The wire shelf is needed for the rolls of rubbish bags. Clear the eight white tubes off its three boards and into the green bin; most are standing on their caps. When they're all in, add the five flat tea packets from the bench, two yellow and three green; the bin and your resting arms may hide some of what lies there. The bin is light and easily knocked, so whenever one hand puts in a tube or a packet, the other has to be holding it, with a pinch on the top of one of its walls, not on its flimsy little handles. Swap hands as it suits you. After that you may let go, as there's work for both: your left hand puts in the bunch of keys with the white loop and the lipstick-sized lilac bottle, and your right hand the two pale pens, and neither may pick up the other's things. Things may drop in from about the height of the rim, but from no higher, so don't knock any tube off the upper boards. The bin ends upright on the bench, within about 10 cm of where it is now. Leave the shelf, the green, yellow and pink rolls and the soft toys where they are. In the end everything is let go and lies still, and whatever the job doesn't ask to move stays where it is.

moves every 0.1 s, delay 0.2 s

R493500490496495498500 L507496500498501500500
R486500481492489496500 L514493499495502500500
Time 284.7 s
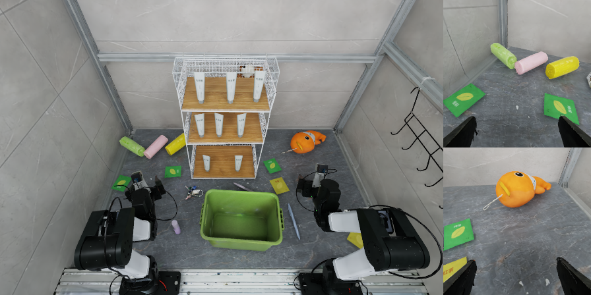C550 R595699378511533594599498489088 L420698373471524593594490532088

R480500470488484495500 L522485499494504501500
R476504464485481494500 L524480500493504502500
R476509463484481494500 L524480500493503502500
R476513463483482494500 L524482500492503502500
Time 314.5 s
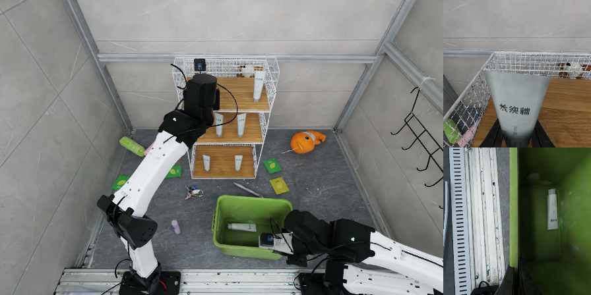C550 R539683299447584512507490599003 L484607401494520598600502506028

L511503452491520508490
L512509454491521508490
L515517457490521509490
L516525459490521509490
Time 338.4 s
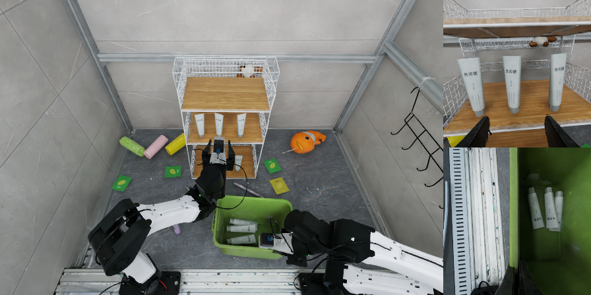C550 R539683299447584512507490599003 L498646382507487599600502493059

L497492506503498497500
L498493506503498498500
L498493506503498498500
L498494506502498498500
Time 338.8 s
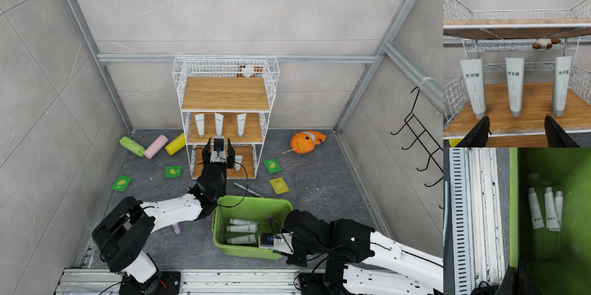C550 R539683299447584512507490599003 L498646383504486599600500496059

L499496505
L500498503
hold
hold
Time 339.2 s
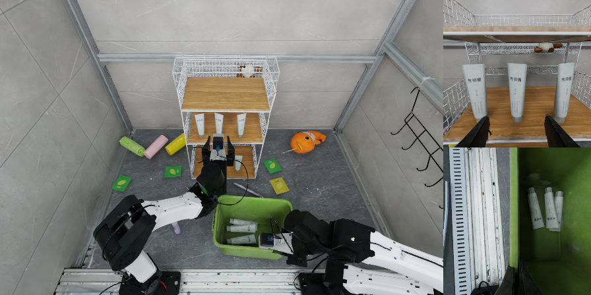C550 R539683299447584512507490599003 L497644385502484599600499497059

hold
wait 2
L501501512
L502502524500501500500
L503504533
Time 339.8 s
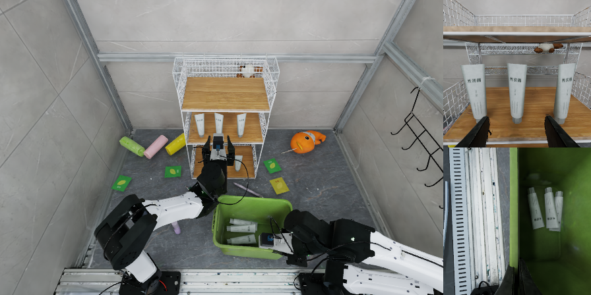C550 R539683299447584512507490599003 L497644385502483599600498498059

L506506535499504501500
L508505532499505500500
L508504528499505500500
L508505519498505500500
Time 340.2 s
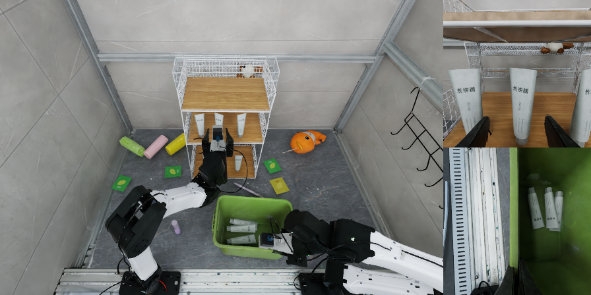C550 R539683299447584512507490599003 L496644394498483599600498501059

L507506514498504501500
L506506511498504501500
L506505508498503501500
L506507505498503501500
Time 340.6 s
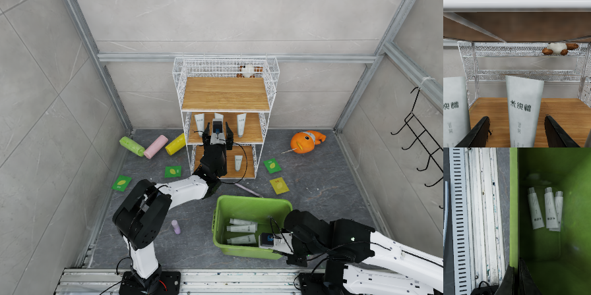C550 R539683299447584512507490599003 L496644403499482598600498501059

L506507502498503501500
L506506501498504501500
L506505501498504500500
L506505501498503500500
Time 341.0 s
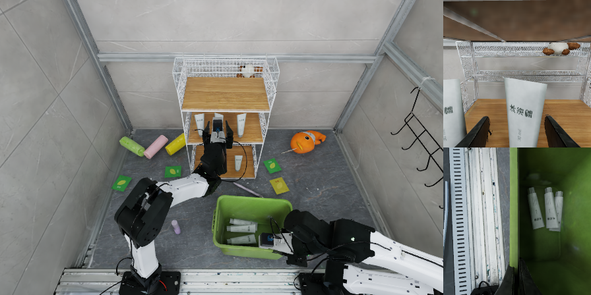C550 R539683299447584512507490599003 L496644404499482598600498501059

L505505500499502500460
L503503500499502500460
L503502500499501500461
L502502500499501500474
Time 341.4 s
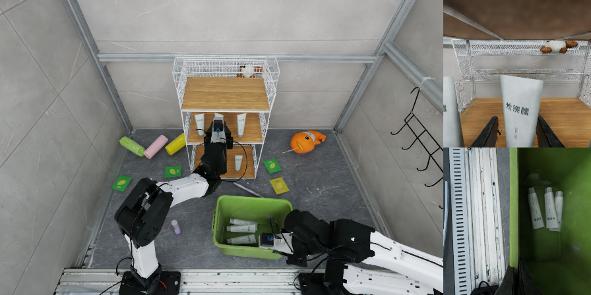C550 R539683299447584512507490599003 L497645404501483599600498499040

L502502500499501501474
L501502500500501501474
L501492495
L501482491
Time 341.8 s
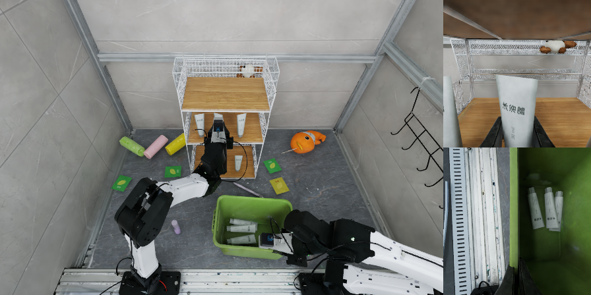C550 R539683299447584512507490599003 L497645404502483599600498498027

L500482491
L498483492
L498483493
L497483493502499499490
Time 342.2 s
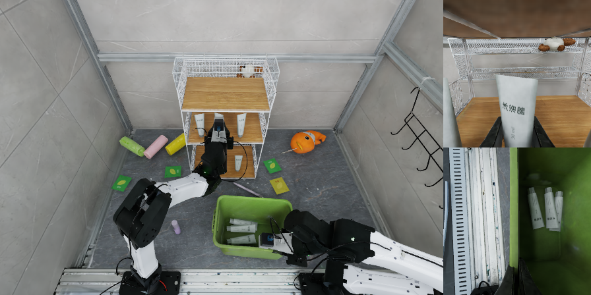C550 R539683299447584512507490599003 L498645404502486599600500497027

L497483493503499498490
L497483493503499498490
L497483494503499498490
L496486496503498498490
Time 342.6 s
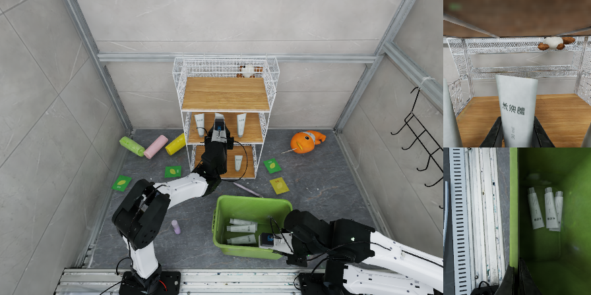C550 R539683299447584512507490599003 L498645404503487599600500497027

L496490498502498498490
L497495499
L498498500
hold
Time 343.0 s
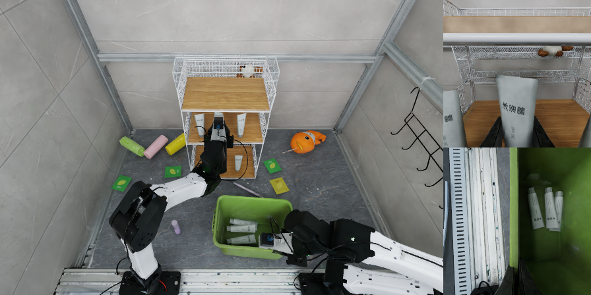C550 R539683299447584512507490599003 L498641402502485599600499498027

hold
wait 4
L501500490500501501490
L502502481498502502490
L506510471494506506490
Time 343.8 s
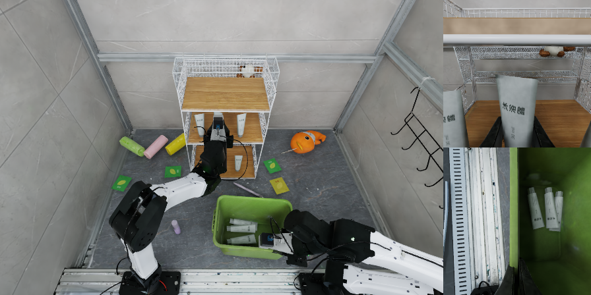C550 R539683299447584512507490599003 L497641402501485599600498498027

L508521468489509510490
L511532467484512515490
L514539468481516517490
L517542467480519519490
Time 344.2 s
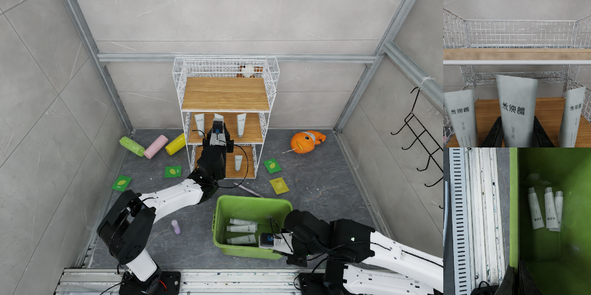C550 R539683299447584512507490599003 L498638393507486599600499493027

L517543466479521519490
L518545464479521519490
L518548463478522519490
L518553461478522519490
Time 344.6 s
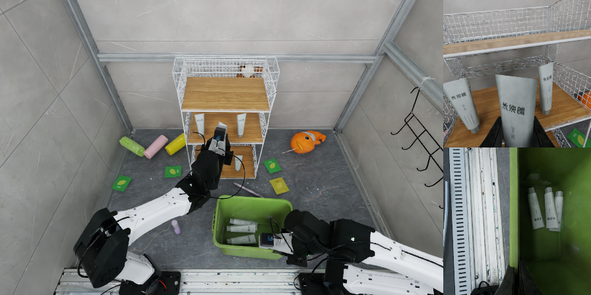C550 R539683299447584512507490599003 L501639383521497598597509479027

L516555460478522520490
L516557458479522520490
L515557457479522520490
L514557457480522520490
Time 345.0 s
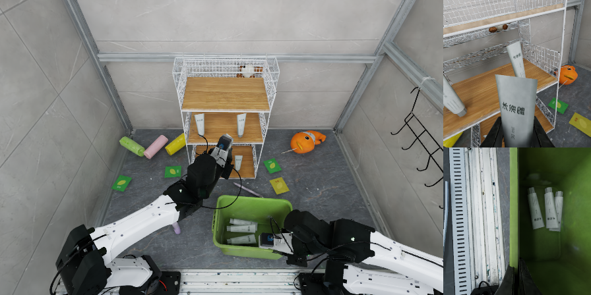C550 R539683299447584512507490599003 L505645370542516590588517456027

L513557457480522520490
L512554458480522519490
L512551458481522519490
L511546460481522518490
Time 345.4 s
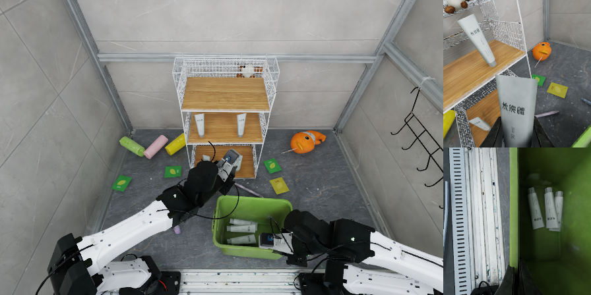C550 R539683299447584512507490599003 L509653359554532578576521439027

L511540460483523516490
L511536463483523515490
L511539463483523516490
L510542464483523517490
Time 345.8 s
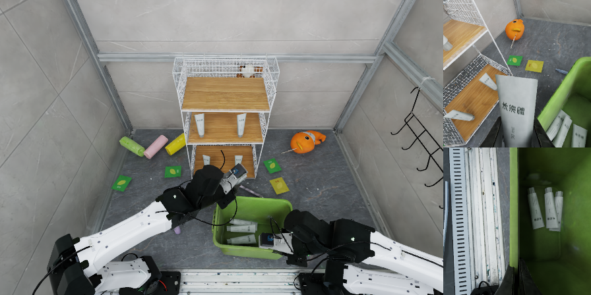C550 R539683299447584512507490599003 L513664347562553558556521420027

L509544464482523517490
L506546464482523517490
L504543466483523516490
L501535472486518512490
